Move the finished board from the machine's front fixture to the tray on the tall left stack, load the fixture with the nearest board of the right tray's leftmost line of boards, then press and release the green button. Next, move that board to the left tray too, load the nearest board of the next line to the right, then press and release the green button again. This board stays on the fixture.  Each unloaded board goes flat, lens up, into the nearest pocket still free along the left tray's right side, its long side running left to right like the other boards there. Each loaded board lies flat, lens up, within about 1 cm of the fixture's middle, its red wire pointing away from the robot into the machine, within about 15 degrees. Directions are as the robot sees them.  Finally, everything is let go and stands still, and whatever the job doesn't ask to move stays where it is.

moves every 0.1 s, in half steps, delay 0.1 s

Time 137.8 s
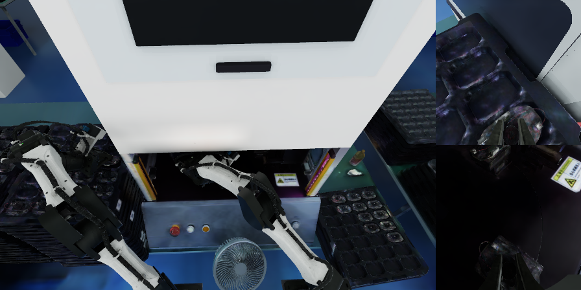C550 R513691376563561549563498422013 L407649365543566562582499443014

R498506499 L503506497499500497490
R498504499
R498504499 L498500499500500500504
hold
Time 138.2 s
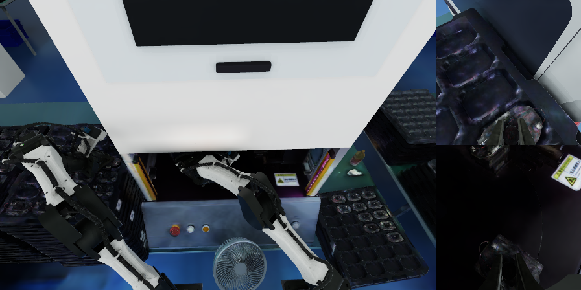C550 R513691376562562548562498422013 L408650364544566561582498443014

hold
R498502499500500500534 L497498501501500503525
R500502500500500500534 L497498501501500503525
R500502500500500500520 L497498501502500501516
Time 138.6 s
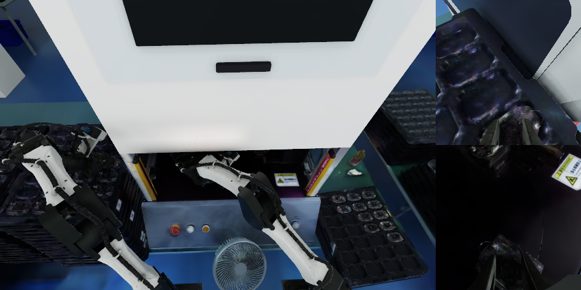C550 R513691376562562549562499422046 L408650364544566561582497443037

hold
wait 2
R488468490503494497500 L499480497498494499500
R479436481508488494500 L500464494494486498500
R469430473509482490500 L493454515501474498500
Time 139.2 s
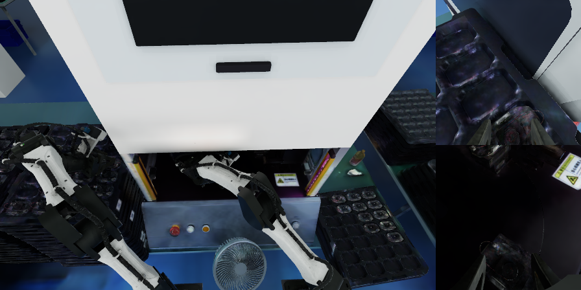C550 R512692376562562549563499422046 L408649364544566561583496444038

R464424469510476488500 L485446535506464502500
R472422468517476487500 L482438498511446506500
R483418474524478491500 L479428455513432511500
R495418477532480493500 L485424395513418513511
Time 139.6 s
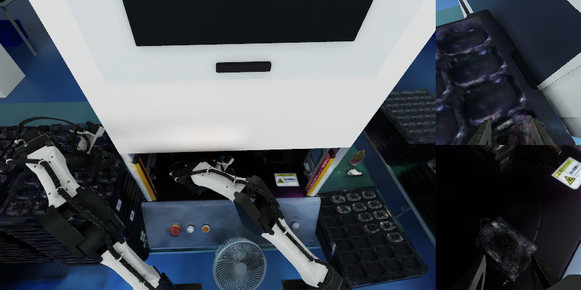C550 R509690369561557555570493429046 L410648363537566565591487461038

R498422479537480495500 L478418365513410519511
R505428470542480494500 L496442354509410518505
R507434466543480497500 L515462362507414517500
R520446443537478501460 L556494404507434517500
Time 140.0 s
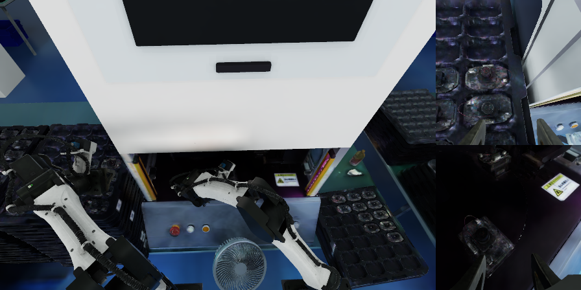C550 R513688362560546565576492435046 L417641339507566575600491499048

R532456426532478506460 L581514438509450518500
R547480412500484525476 L595530480511466518500
R550502409471492545500 L596534503513476517500
R544514428453500561500 L585532523518480516500
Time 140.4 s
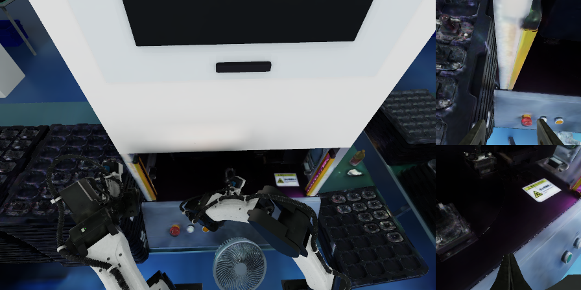C550 R524689346554548569581491443000 L440651330499568573600494507048

R535520442447504567500 L578528533522480516500
R542538442465490550500 L578534544521482513500
R554554429484474531500 L582536553522482511500
R561572421479470531500 L587532557525480508500
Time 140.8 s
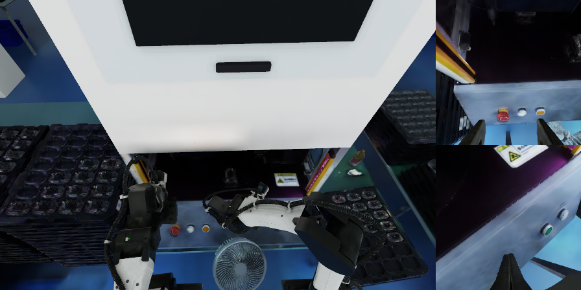C550 R539696334543572554582495443000 L464665331505572570600498495048

R548576429471476545500 L596528560530482503500
R548582461481488540500 L598524563534476500500
R558592483496496526500 L596518567539472498500
R545586504509496511500 L578486571543468491500
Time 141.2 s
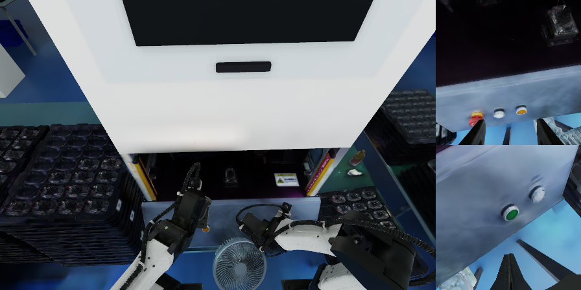C550 R557712320534583544585493447000 L485680333504575566599505487048

R528570524517498507500 L562458575547466486500
R494544544520498511500 L529436566548468482500
R478528554521498513500 L515428557543474482500
R469506551521496513500 L505424550539478483500
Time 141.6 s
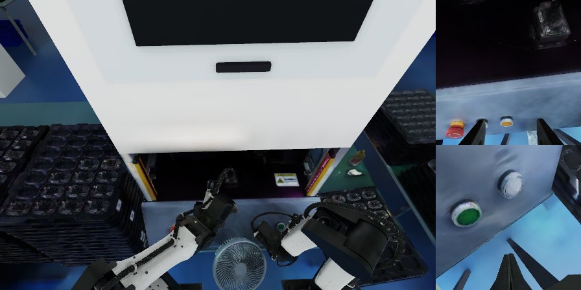C550 R564724319536583542584491446000 L492684337499571570600507494048

R474494542520498511500 L503432543534482486500
R477488533516498509500 L502436539530484486500
R484488524513498506500 L503438537529486488500
R489488520511498504500 L504444533526488490500
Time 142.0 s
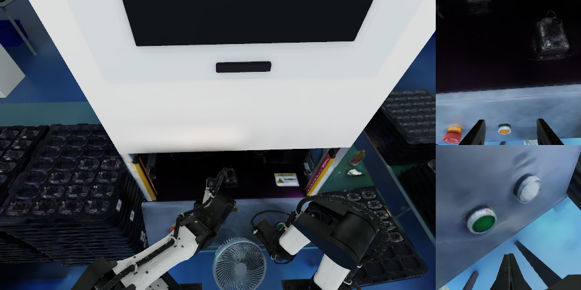C550 R562725321533583545584496446000 L492681339498567574600504498048

R490490518510498503500 L502454526521492492500
R493490515508500501500 L501468517514494494500
R496490513508500501500 L499480508508496496500
R497492510 L499490504
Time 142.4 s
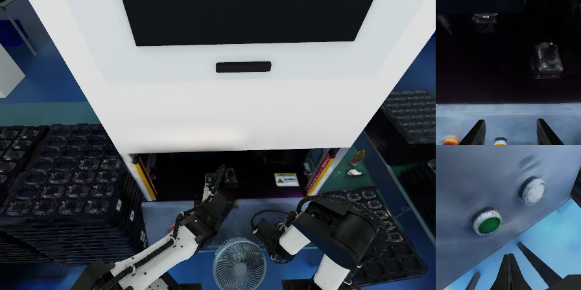C550 R562724322532582547585497447000 L493676343497560580600501503048

R496494507
R496496505 L501504498
R497496503 L501504498
R497496501 L501504498
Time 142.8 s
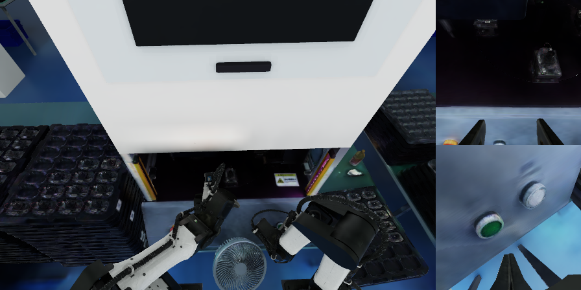C550 R562724323533581549585498447000 L492675343497560580600500503048

L501504498
L501504498
L501504498
L501504498
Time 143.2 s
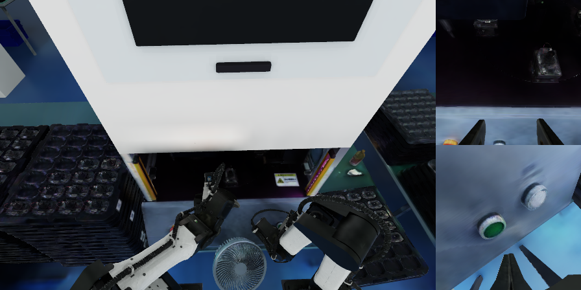C550 R561723324532581549585499447000 L493675343497560580600500503048

L501504498
L499504497
R493508523499500502500 L499504497
R486514544501498504500 L499504497
R487522548 L499504497
R489526541499496502500 L499504497
R493528527496496501500 L499504497
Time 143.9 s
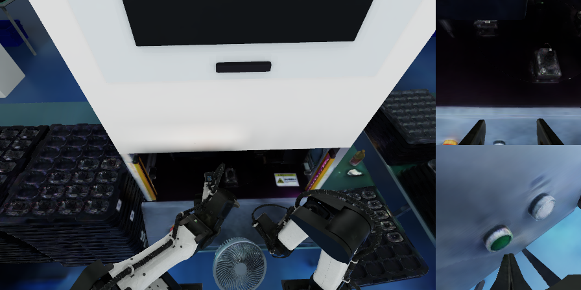C550 R562725329533580550584499446000 L493675343497560580600500503048

R495526522 L499504497
R493520517 L499504497
R490516512497496503500 L501504498
R486512510498496506500 L499504497
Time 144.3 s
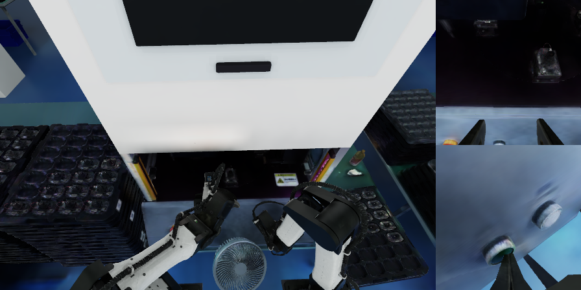C550 R563727330534580549584497446000 L492675343497560580600500503048

R486512510498498506500 L501504498
R486512510498498506500
R486512510498498506500
R487508508498498506500
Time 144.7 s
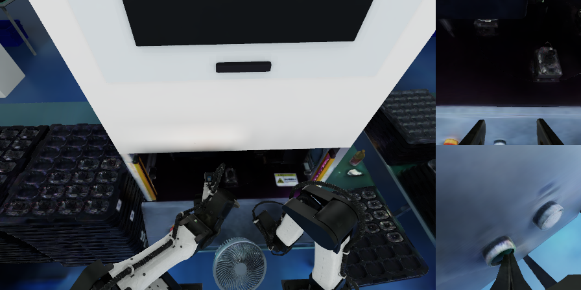C550 R563728330535580548584495447000 L492675343497560580600500503048

R486504510500500506500
R486504512501500509500
R486504512502500507500
R484504512502500507500
R486504512502500507500
R486502512502500507500
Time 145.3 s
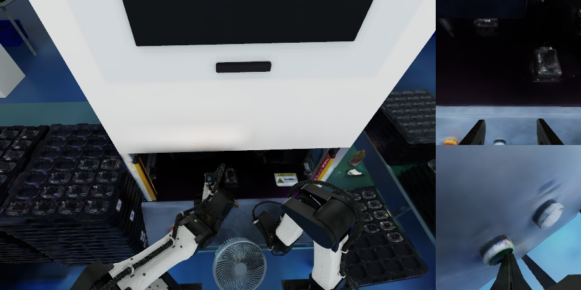C550 R563728330535581548585495447000 L492675343497560580600500503048

R486502512502500507500
R486502512502500507500
R496488486501502504500
R508476461497504501500
R518466451495506503500
R530462445491508501500
R549472438482510498500
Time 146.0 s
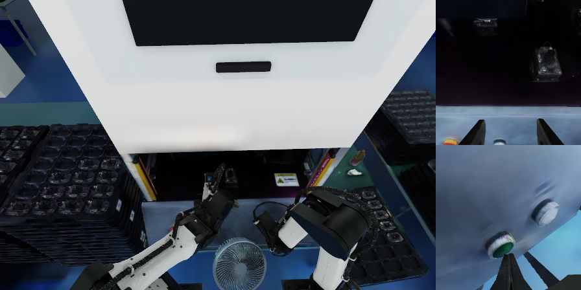C550 R562723329531580551584502446000 L492675343497560580600500503048

R562482430475510494500
R583488426467518498500
R594490423464522501500
R611492428463520505500
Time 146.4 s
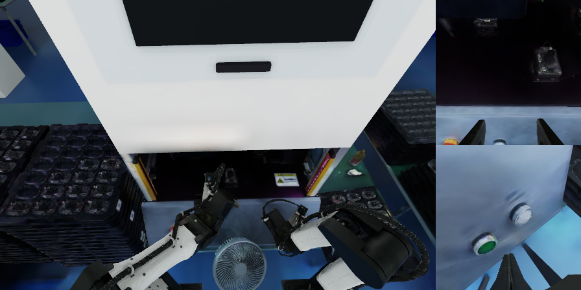C550 R571717326533584544577503436000 L492675343497560580600500503048

R615494430464512507500
R616494453473496506500
R605492479483480507500
R591496498487458502540
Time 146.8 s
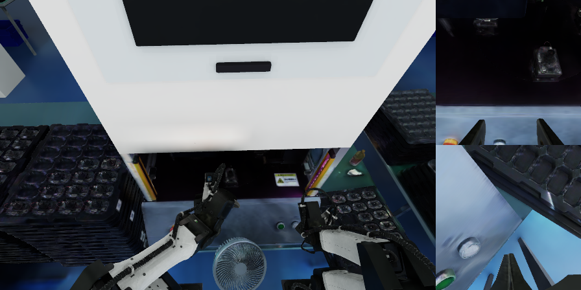C550 R594713322536588532565501424000 L493675343497560580600500503048

R579498517491442501540
R573492540501426496533
R575486554510418495509
R577486560517410493505
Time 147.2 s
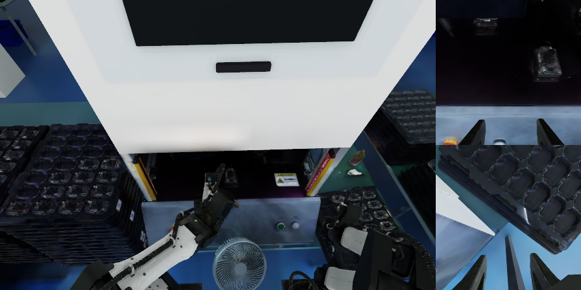C550 R610714321529590532577498437048 L493676343497560580600500503048

R577488562521404492500
R570500556523400495500
R564508548523398499500
R567518540526400504500 L497498510500482500500
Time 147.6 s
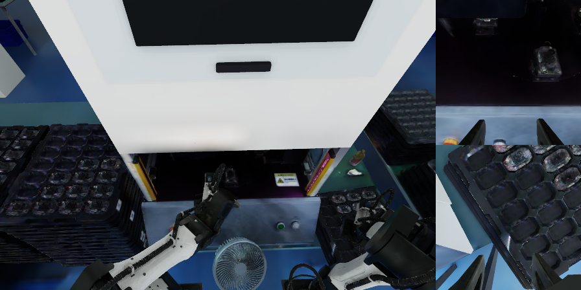C550 R628716326515588545595500469048 L493676343497560580600500503048

R565524533527400509500 L496496518498462499500
R557536527527404515500 L512492540502440501500
R546542521525408521500 L522486557507424504500
R531546516521416526500 L535490568512420508500
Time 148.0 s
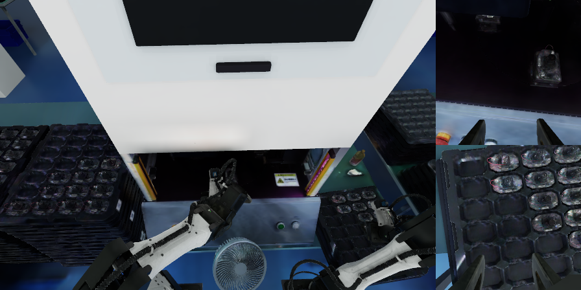C550 R652723331497583555599497510048 L500676349484563576598500521048

R519544514518424529500 L536492566513422513500
R512536510519438533500 L529492560514430515500
R508530507520452536500 L523492553512438516500
R498520499521468538500 L511506537511450518500
